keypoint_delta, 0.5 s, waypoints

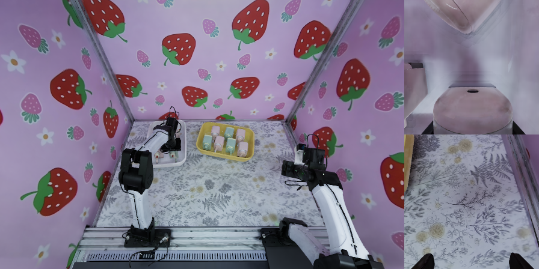R 418 699 371, 15 80 59, 97 -1 -23, 69. L -176 799 554, -2 96 27, 100 0 7, 55. Camera 889, 0 77 64, 100 1 0

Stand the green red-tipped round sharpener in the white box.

R500500500495500501504500499 L502531502493497511507498511
